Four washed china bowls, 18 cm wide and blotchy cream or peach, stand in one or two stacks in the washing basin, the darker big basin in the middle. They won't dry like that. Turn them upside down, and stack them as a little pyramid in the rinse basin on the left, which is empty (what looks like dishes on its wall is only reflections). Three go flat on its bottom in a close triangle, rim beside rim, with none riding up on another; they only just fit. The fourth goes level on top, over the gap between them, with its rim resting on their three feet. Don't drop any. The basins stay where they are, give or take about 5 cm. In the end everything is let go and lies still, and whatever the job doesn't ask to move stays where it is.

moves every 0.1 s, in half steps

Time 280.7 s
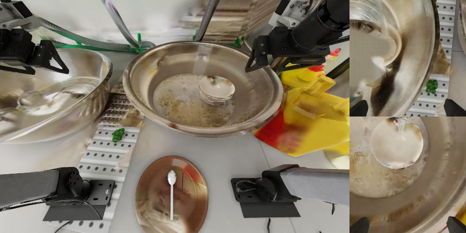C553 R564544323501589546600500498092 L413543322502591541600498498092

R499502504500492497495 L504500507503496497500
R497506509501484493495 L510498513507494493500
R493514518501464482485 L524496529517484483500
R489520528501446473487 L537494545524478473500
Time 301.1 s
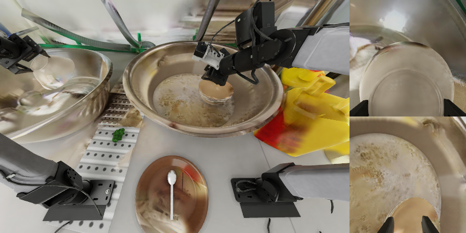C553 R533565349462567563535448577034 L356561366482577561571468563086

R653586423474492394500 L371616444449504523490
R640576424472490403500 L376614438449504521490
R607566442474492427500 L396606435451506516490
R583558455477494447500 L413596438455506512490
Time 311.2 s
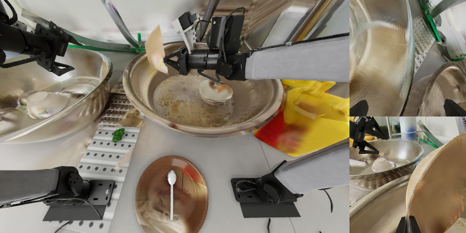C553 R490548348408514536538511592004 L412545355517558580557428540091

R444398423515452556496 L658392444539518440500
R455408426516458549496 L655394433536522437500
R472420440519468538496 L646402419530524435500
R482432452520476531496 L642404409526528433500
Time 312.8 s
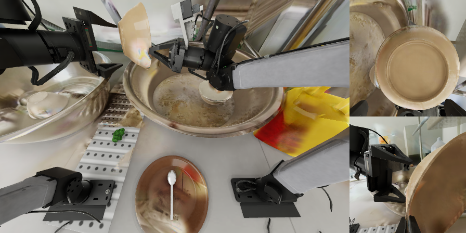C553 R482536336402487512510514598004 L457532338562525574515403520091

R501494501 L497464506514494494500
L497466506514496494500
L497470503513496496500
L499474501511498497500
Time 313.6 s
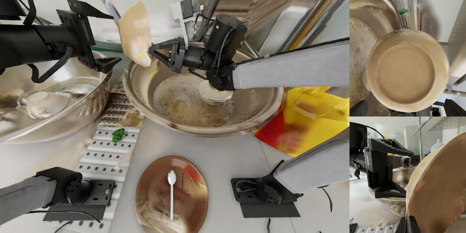C553 R482535336402486512510512599004 L457528339561519577512402514091

hold
hold
hold
hold
hold
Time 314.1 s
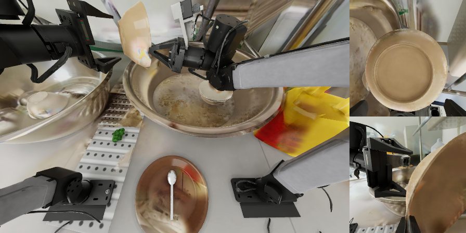C553 R482536336402487512510512599004 L457527339561519577512402514091

hold
hold
R500496500
R500496500 L501502501
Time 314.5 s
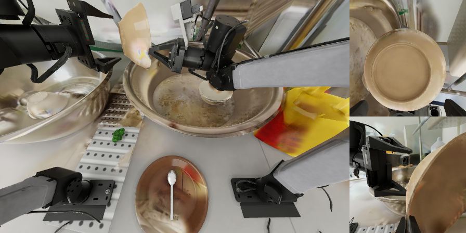C553 R481536336402487512510513599004 L457527339561519577512402514091

R499496499 L504504504501500499500
R499498499 L509508514
L514510522501500496500
L513510532
L510514541500500494500
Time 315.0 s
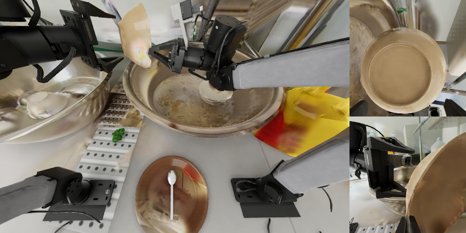C553 R481536336402487512510513599004 L458528340562517577512401513091

L506514534
L503510531
L499506527
L498506528
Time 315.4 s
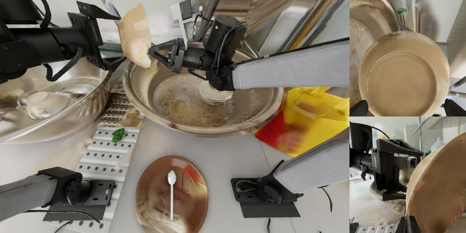C553 R481536335402487512510513599004 L459529344562517577511401513091

L496506530
L493502530
L495498526
L497492523
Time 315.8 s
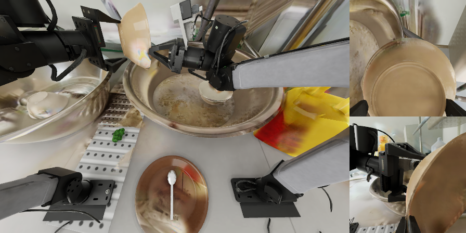C553 R481536335402487512510513599004 L458532346561518577511402515091

L499488518
L500486517506502497500
L500486514
L502486513
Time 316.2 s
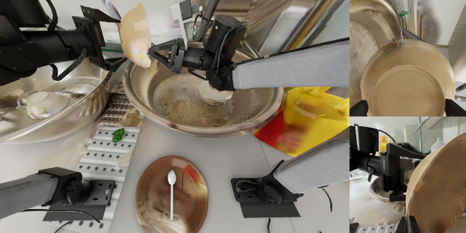C553 R481536335402487512510513599004 L458531347561517577510402514091

L502490513
L502490513
L502490510
L500488506
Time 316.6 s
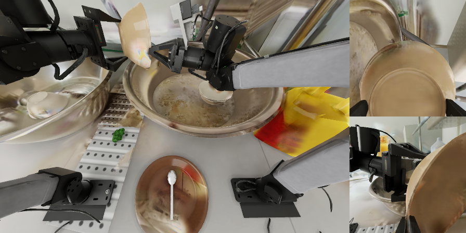C553 R481536336402487512511513599004 L458531348561517577510401514091

L500490503
L500492500
L500494500
L500496500
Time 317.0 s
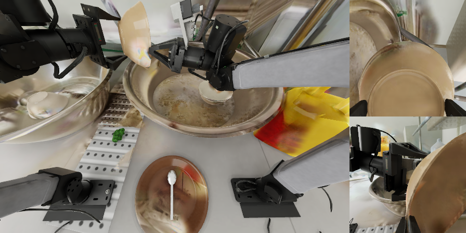C553 R481535336402486512511512599004 L458530349561516577510401513092

hold
hold
hold
hold
L500500500500500500460
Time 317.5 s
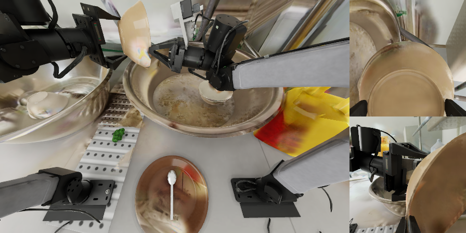C553 R481535336402486512511512599004 L458530349561516577509401513089

L500500500500500500460
L501500499500500500460
L501500499500500500460
L501498499500500500460
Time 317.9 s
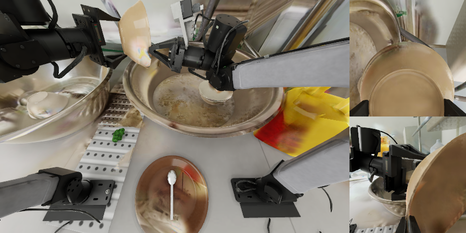C553 R481535336402486513511512599004 L458530349561516577509401513087

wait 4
R500502500500498500531
R500502500500498500531
R500504500499498499522
R500510503 L500492500
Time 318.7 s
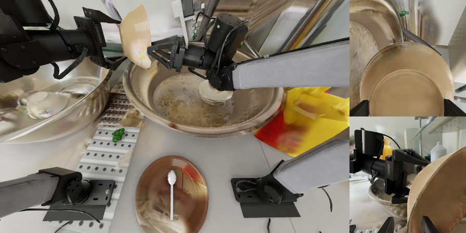C553 R481534335402485512510510599034 L458532349561518577510402515086

R500512503494500497500 L500488500
R499512504494500497500 L499488501
R510512504494500497500 L489490506504498504490
R520514503494500497500 L479490510504494510490
R538518509496506496500 L454490519503488525490
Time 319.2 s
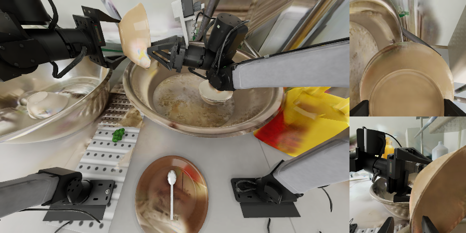C553 R482534335402485511509510599034 L457531349560518578511402515086

R554524513497512492500 L428496528501482540490
R564534532498526484500 L399506530495478557490
R563542544503534477500 L382520527490476568490
R557560559502542466500 L370536522483478575490
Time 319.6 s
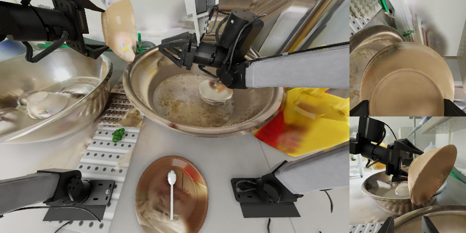C553 R490533339403488520519503598034 L443526355546529584531406516086

R556578574499552458500 L367550516477482578490
R562592577498556448500 L362568522469486578490
R569594573501556442500 L359580530463490578490
R581590563503552433500 L353596542460496576490
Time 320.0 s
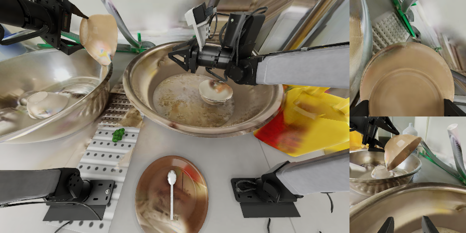C553 R498543348409507541541494591034 L422531362523550584558424529086

R590584554506550431500 L351606547457500573490
R600584538505544424500 L351618545453506569490
R608590527502540418500 L353620542451510564490
R619596510499532409500 L359628533450514557490
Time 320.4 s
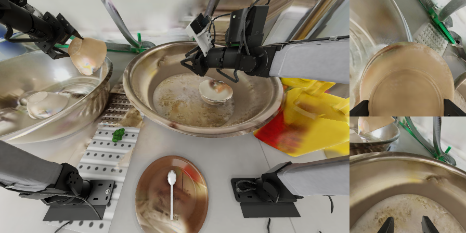C553 R511552354426533559553473580034 L398547374504570572577452542086

R629602494496528404500 L365634525448516553490
R642610471491518397500 L369642512448518547490
R652614455486512391500 L370646502445520545490
R660608436479504387500 L384638490448520536490
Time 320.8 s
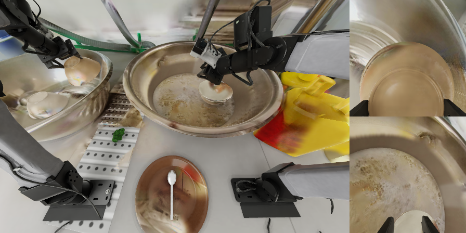C553 R529565352454561564541450576034 L378567381491582556587479544086

R663604421474498386500 L399628483451518530490
R650592417472492394500 L433602474459516522490
R639580420472490406500 L459580471468514516490
R607572436472492428500 L481552471476510510490
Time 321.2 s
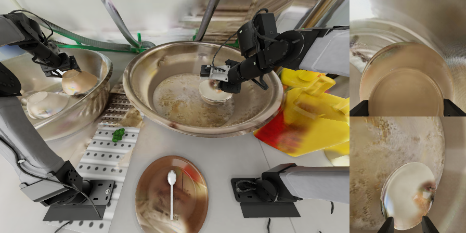C553 R547573344484579559513443581034 L367581381485588545591494541086

R581568448474494447500 L493536473480506506490
R555558461478498465500 L494532475483504503490
R541550470483502478500 L495532476484502502490
R531544474484504485500 L498532476484502502490
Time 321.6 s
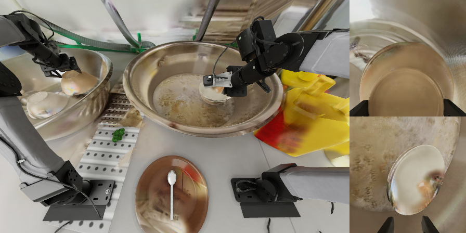C553 R552576341493583556502444583034 L367581381484588545592496540086

R527540476484504487500 L498532476486502500490
R525538477486504489500 L498532476486502500490
R524538476484504490500 L498532476484500499490
R524538476484506490500 L500532477486500497490
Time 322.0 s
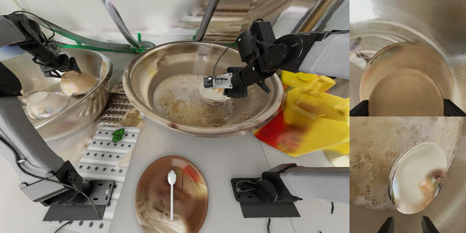C553 R553577341495583555501445583034 L366581381483588544592498539086

R521532478487504493500 L501530479489500497490
R514522486491504494500 L501522484491500497490
R507514493494502497500 L503510491
R503506497
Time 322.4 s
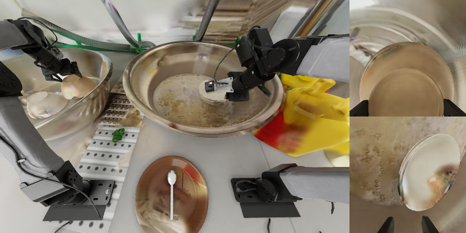C553 R556581338499586551501449586034 L366586378484591538592499539086

L501494501
L500494503
L500494503
L500494503
L500494503
L500494503
L500494503
L500494503
L500494503
L500494503
L500494503
R499508504 L502502507
R499518504 L502512510504500501490
